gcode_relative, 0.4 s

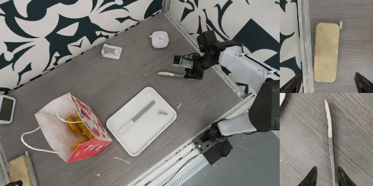R 306 -370 78, 23 19 -96, 67 -74 2, 35. L 287 498 122, 40 -1 -92, -4 -100 -1, 92. Camera 157 0 756, 27 -17 -95, -55 -83 0

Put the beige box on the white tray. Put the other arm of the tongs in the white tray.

T1 G91 G1 X4.7 Y-11.2 Z-0.2 A-0.1 B-0.1 C1.4 S34.0
T2 G91 G1 X-2.6 Y2.8 Z0.0 A0.0 B0.9 C-0.4 S92.0
